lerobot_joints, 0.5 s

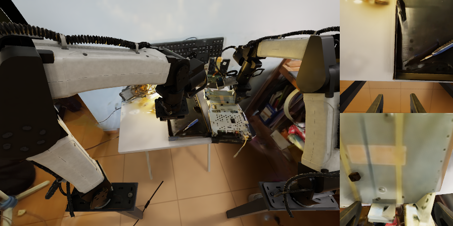R joints 9 131 108 -65 -2 -79, 444 -235 50, 3 4 -100, 100 -4 3, 93. L joints -50 94 73 -63 -12 -56, 230 92 130, 23 5 -97, 12 -99 -2, 33. Camera -90 91 529, 65 1 -76, 0 -100 -1
{"right_j1.pos": 8.9, "right_j2.pos": 131.0, "right_j3.pos": 107.9, "right_j4.pos": -65.0, "right_j5.pos": -1.8, "right_j6.pos": -78.9, "right_grip.pos": 99, "left_j1.pos": -49.7, "left_j2.pos": 93.6, "left_j3.pos": 73.4, "left_j4.pos": -63.1, "left_j5.pos": -11.6, "left_j6.pos": -55.9, "left_grip.pos": 35}

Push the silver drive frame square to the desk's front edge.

{"right_j1.pos": 8.9, "right_j2.pos": 130.9, "right_j3.pos": 108.7, "right_j4.pos": -65.9, "right_j5.pos": -1.3, "right_j6.pos": -78.9, "right_grip.pos": 100, "left_j1.pos": -49.7, "left_j2.pos": 93.6, "left_j3.pos": 73.4, "left_j4.pos": -63.1, "left_j5.pos": -11.6, "left_j6.pos": -55.9, "left_grip.pos": 35}
